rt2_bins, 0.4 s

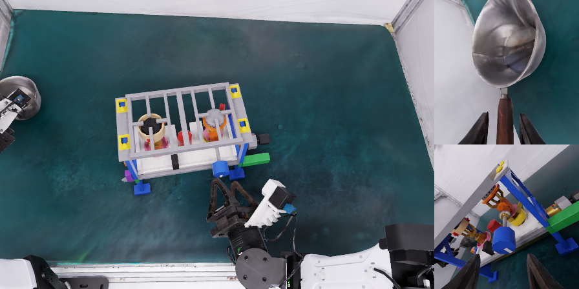R 188 -29 133, 95 29 -8, 14 -67 -73, 55. L 356 493 73, 65 34 -67, -39 -61 -69, 31. Camera -14 21 724, 44 -5 -90, -2 -100 5

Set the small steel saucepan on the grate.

0 128 128 128 128 128 128 104 128 128 128 129 129 128 183
